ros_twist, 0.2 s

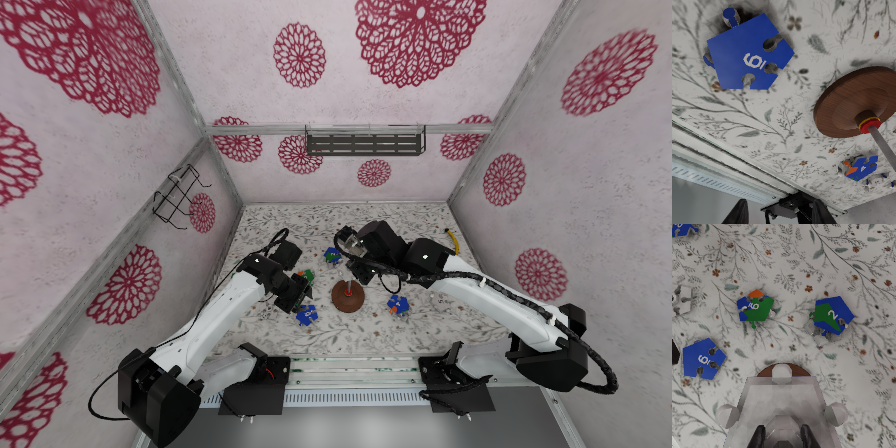R 237 14 264, 40 49 -77, 77 -64 -1, 20. L 164 152 150, -4 -40 -92, 84 -51 19, 36. Camera -56 59 799, 64 0 -77, 0 -100 0

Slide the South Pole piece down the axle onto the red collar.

right_twist: {linear: {x: 0.000, y: 0.000, z: -0.032}, angular: {x: -0.01, y: 0.01, z: 0.00}}
right_gripper: {position: 0.000}
left_twist: {linear: {x: -0.002, y: 0.000, z: 0.000}, angular: {x: 0.00, y: 0.00, z: 0.00}}
left_gripper: {position: 0.036}
